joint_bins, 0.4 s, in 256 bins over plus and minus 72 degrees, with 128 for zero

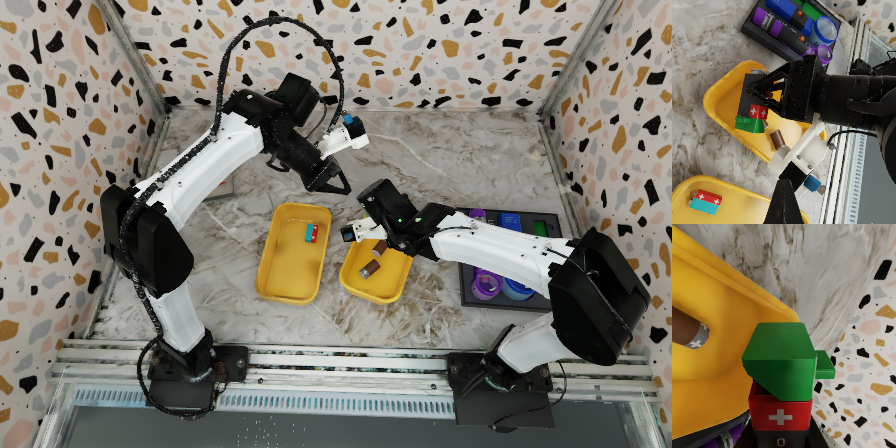R joints 48 87 54 -25 31 -68, 308 -96 126, 69 -1 -72, 69 29 66, 27. L joints -31 104 101 -67 40 25, 288 9 240, -11 -69 -72, -86 -30 42, 0. Camera -136 0 842, 50 3 -87, 3 -100 -2

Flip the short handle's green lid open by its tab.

149 113 98 173 142 91 36 120 134 134 127 119 132 0
